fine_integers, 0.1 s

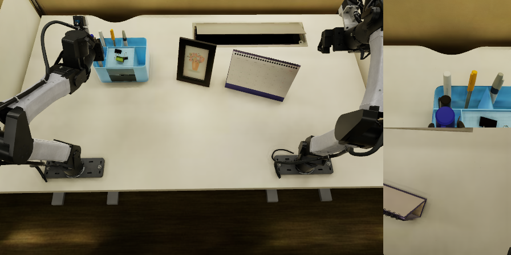R 277 -444 299, 46 -1 -89, 2 -100 2, 92. L 393 333 202, 92 3 -39, 4 -100 0, 15. Camera -303 12 972, 42 -2 -91, -2 -100 1
27675,-44423,29857,30412,364,7362,9180,39290,33266,20210,-26017,-453,-17249,1510

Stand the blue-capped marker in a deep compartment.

27676,-44407,29860,30412,364,7361,9180,39072,32964,16196,-26228,-322,-16987,1126
